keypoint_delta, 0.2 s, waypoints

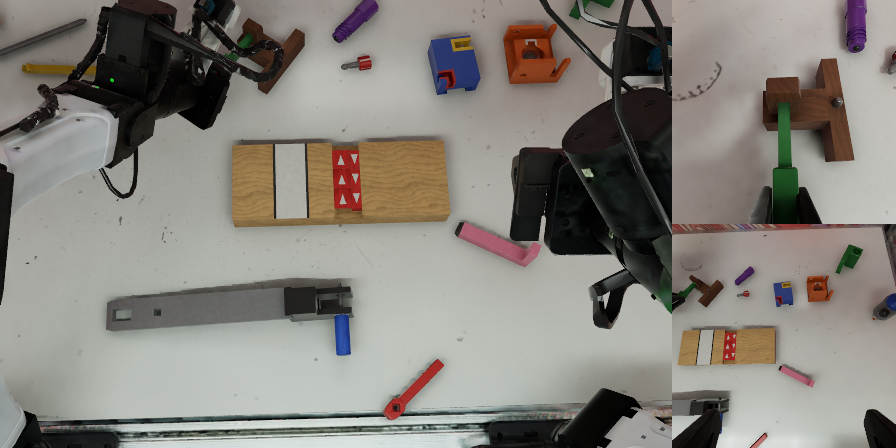R 210 514 212, -2 77 64, 100 0 3, 92. L -112 805 454, 40 70 59, 82 1 -57, 13. Camera 854, 4 95 31, 100 -4 0

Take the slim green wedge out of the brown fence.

R500500500 L490497486486502506507502491
